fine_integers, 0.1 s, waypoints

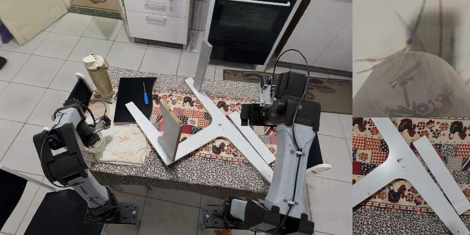R 282 -271 309, 48 1 -88, 2 -100 0, 92. L 276 367 33, -1 0 -100, -67 -74 1, 3. Camera -86 -3 891, 52 0 -86, 4 -100 2
28227,-27140,30884,-30357,-229,-7794,9220,27605,36726,3317,29268,-11215,-196,252

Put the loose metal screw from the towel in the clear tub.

28248,-27136,30913,-30352,-238,-7818,9220,27690,36523,3290,29192,-11181,-122,0
